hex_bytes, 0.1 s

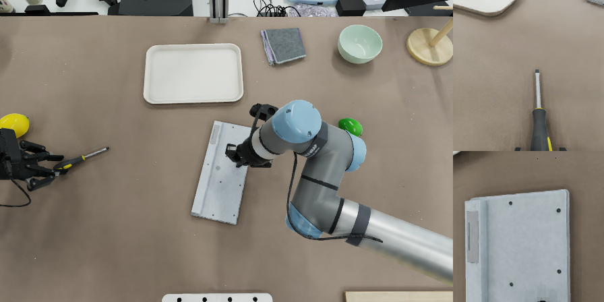R 45 760 259, -29 96 6, 94 29 -20, 0. L -447 768 255, 55 79 27, 44 0 -90, 42. Camera 789, 1 93 36, 100 -1 0

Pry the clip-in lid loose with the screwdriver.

800800800800800800FF77FF7FF80A800800800869
